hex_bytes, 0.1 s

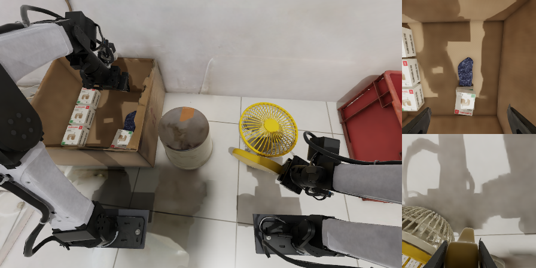R 274 627 133, -11 96 27, -51 18 -84, 35. L -304 493 395, -2 97 22, 100 3 -6, 88. Camera 724, -1 91 41, 100 1 0

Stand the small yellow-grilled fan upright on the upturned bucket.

80680B8037F28078004EC82A80979A80983C7F3082
